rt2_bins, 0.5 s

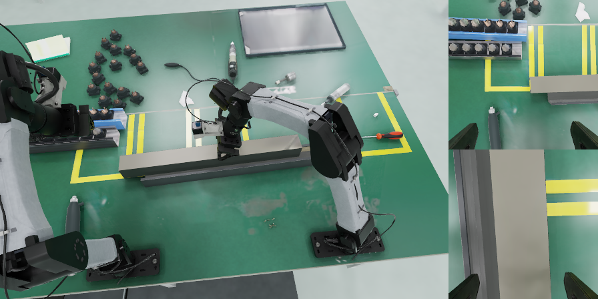R 318 19 81, -6 38 -92, 100 -1 -7, 83. L 273 369 313, 47 1 -88, 1 -100 -1, 92. Camera -125 35 837, 50 -3 -87, -9 -100 -2

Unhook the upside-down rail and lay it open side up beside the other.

0 128 128 128 128 128 128 25 128 128 128 128 128 128 0
